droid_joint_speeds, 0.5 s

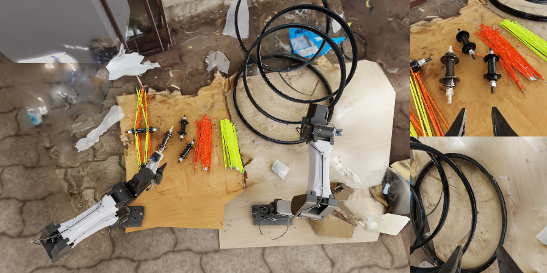R joints -12 89 88 -63 18 84, 346 -485 240, 36 -39 -85, -90 9 -42, 42. L joints -50 51 28 -16 -14 -13, 218 167 140, 68 -42 -60, -51 -86 2, 32. Camera 7 -10 1170, 31 -2 -95, -1 -100 2

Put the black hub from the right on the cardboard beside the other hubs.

[0.00, 0.00, 0.00, 0.00, 0.00, 0.00, 0.56, -0.01, 0.01, 0.00, 0.01, -0.01, -0.01, 0.65]
